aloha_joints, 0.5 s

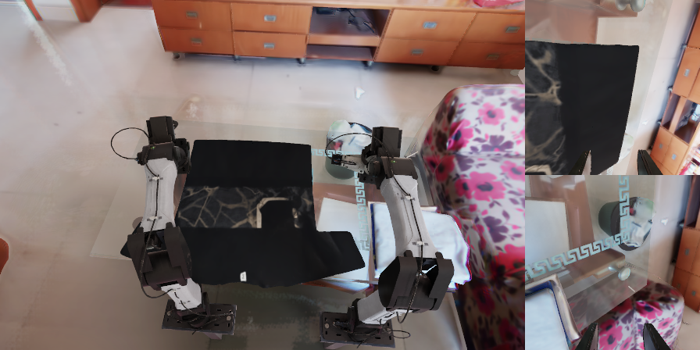R joints 1 90 87 -48 7 -84, 421 -245 244, 63 -11 -77, 76 -9 64, 36. L joints 15 93 88 -48 7 -86, 419 321 229, 61 4 -79, 79 13 61, 36. Camera -135 38 975, 56 4 -83, 7 -100 0
[0.263, 1.627, 1.541, -0.842, 0.119, -1.495, 0.39, 0.013, 1.567, 1.518, -0.831, 0.116, -1.473, 0.39]

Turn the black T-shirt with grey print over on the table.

[0.192, 1.370, 1.489, -0.944, 0.105, -1.512, 0.39, -0.187, 1.355, 1.484, -0.935, -0.128, -1.635, 0.39]
